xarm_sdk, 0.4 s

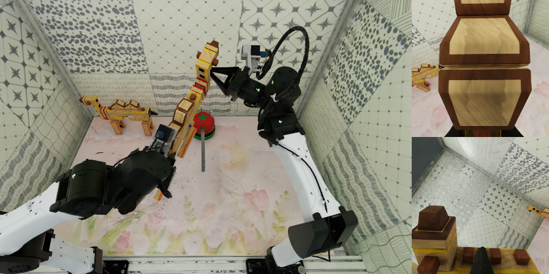R 378 -86 545, 43 87 22, 54 -5 -84, 0. L 213 32 410, 85 -27 -45, -39 -90 -20, 31. Camera -107 -68 869, 63 0 -77, -1 -100 0
right.set_servo_cartesian([377.5, -86.3, 545.3, -75.3, -29.5, -33.7])
right.set_gripper_position(0)
left.set_servo_cartesian([212.9, 32.4, 409.8, -155.8, -60.3, -45.1])
left.set_gripper_position(290)

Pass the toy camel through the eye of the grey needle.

right.set_servo_cartesian([372.8, -109.0, 544.5, -75.8, -29.4, -33.2])
left.set_servo_cartesian([213.0, 29.6, 403.0, -155.1, -58.5, -46.2])
left.set_gripper_position(0)
